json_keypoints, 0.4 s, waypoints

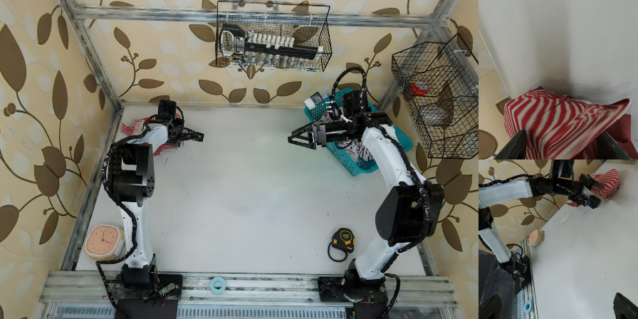R 367 -118 286, 8 95 -32, 70 -28 -66, 94. L 553 286 58, 58 2 -81, -81 17 -57, 59. Camera -159 46 961, 55 -1 -84, 1 -100 1
{"right": {"points": [357.5, -231.7, 324.1, 327.5, -102.3, 323.5, 407.1, -134.2, 248.8]}, "left": {"points": [483.2, 283.6, 156.0, 521.0, 292.6, 35.9, 584.4, 279.4, 80.7]}}

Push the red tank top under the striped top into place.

{"right": {"points": [357.7, -231.7, 324.0, 327.6, -102.4, 323.4, 407.0, -134.1, 248.8]}, "left": {"points": [442.4, 282.9, 201.2, 477.6, 291.5, 79.9, 543.6, 280.5, 125.2]}}
